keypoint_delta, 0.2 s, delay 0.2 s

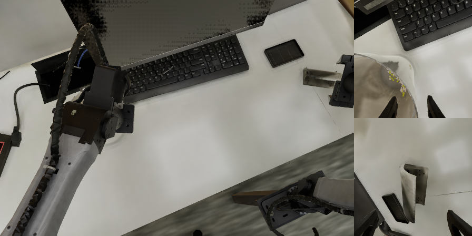R 457 681 316, 7 87 49, -12 50 -86, 92. L -150 629 194, -6 93 35, 100 8 -4, 41. Camera 761, 0 96 29, 100 0 0

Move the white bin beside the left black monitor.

R500498499501491509501502505 L500501501496499500505499500
